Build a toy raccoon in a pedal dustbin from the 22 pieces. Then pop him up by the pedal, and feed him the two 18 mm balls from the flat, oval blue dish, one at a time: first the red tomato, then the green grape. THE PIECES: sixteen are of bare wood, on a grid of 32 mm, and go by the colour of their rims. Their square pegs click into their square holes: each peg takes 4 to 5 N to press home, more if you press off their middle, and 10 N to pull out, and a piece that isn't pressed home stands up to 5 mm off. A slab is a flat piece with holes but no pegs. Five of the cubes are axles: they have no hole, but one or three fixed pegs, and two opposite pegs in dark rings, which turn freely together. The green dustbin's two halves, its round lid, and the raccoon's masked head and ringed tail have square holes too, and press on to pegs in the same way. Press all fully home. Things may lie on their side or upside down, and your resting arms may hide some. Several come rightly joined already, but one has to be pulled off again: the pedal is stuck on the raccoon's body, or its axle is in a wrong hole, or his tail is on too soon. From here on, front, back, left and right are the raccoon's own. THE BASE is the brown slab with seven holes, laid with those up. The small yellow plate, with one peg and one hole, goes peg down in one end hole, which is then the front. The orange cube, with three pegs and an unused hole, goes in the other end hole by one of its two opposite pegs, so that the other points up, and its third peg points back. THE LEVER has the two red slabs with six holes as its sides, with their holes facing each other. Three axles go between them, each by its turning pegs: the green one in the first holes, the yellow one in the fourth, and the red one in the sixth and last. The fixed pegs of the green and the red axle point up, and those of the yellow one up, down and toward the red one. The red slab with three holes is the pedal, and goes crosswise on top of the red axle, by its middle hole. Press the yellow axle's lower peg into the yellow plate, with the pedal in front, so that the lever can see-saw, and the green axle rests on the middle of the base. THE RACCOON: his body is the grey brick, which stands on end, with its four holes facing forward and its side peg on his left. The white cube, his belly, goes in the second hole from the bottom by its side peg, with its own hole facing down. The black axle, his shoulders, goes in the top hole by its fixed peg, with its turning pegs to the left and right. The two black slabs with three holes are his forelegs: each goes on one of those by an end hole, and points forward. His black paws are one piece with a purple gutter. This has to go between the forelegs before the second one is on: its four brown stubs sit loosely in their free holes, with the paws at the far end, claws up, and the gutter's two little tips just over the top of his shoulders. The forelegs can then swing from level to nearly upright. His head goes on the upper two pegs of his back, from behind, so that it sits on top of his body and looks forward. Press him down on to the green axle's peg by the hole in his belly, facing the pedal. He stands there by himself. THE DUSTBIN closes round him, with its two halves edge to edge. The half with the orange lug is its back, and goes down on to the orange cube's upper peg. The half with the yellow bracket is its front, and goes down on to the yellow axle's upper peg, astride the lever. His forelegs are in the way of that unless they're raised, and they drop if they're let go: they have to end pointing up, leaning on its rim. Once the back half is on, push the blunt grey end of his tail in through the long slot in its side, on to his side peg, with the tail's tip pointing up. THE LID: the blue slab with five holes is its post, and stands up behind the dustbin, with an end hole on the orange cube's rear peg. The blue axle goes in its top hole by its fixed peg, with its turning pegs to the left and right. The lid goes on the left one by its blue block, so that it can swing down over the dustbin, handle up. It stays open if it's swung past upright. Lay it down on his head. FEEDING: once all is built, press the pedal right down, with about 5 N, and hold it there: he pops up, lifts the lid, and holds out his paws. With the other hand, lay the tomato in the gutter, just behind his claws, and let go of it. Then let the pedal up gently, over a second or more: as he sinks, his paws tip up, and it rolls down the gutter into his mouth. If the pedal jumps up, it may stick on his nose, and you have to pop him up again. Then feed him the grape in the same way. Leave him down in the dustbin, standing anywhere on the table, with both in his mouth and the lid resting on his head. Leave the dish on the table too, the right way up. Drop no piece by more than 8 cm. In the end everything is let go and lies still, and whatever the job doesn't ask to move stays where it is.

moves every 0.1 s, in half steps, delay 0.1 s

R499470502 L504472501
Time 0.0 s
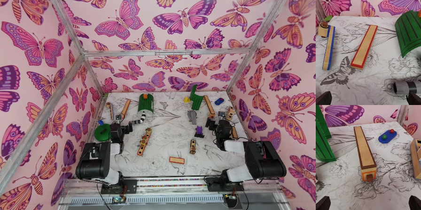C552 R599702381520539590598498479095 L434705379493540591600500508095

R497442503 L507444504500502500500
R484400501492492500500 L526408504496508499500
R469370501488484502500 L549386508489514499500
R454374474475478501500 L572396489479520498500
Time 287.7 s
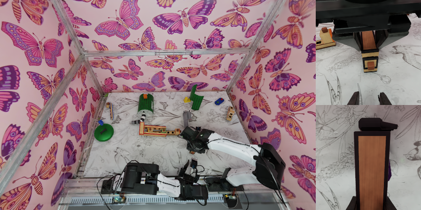C552 R553709331510597523596497474031 L546708311534533588593501463026

R513522481489500499490
R513524475487498500490
R518530471487498498490
R523534466482498495490
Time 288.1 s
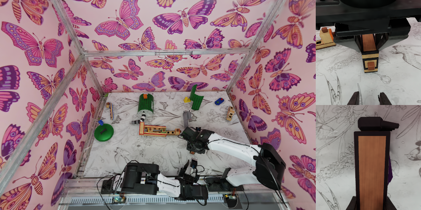C552 R553710331509597524596498474031 L546708311534533588593501463026

R524538461479498492490
R524538461479498492490
R524538461479498492490
R524538461479498492490
R524538461479498492490
R517528474484498495490
R510518484491498497490
R506508492494500500490
R501500502499500502490
R499498502501500502490
R497496505
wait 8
R499498502501498502521
R499498502501498502521
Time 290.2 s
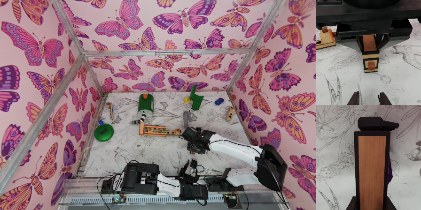C552 R553710331508597524596499474032 L546708311534533588593501463026

R499498502499498502519
R501496502
R501496504
R501494504
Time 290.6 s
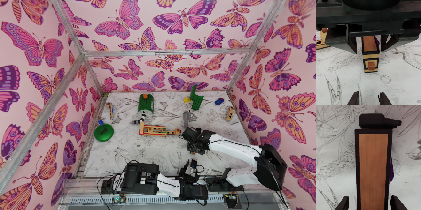C552 R553710330507597523596499474051 L546708311534533588593501463026

R502494506
R502494506
R502494506
R502494506
R502494506
R501494504
R499494502
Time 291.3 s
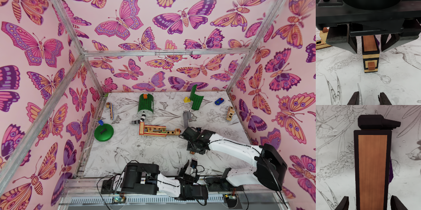C552 R553711331507597523597499474051 L546708311534533588593501463026

R499494502
R499494502
R499494502
R499494502
R499494502
R499494502
R499494502
R499496502
R499496502
R499496502
hold
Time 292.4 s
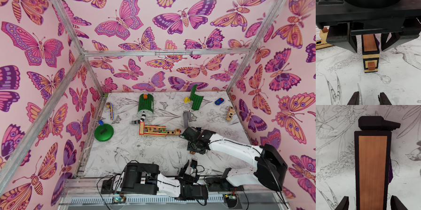C552 R554710331507597523597499474051 L546708311534533588593501463026

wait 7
R494472495
R490446488502498501500
R474432512510490505500 L501500502
R467434529515484508500
R477462526511486503500
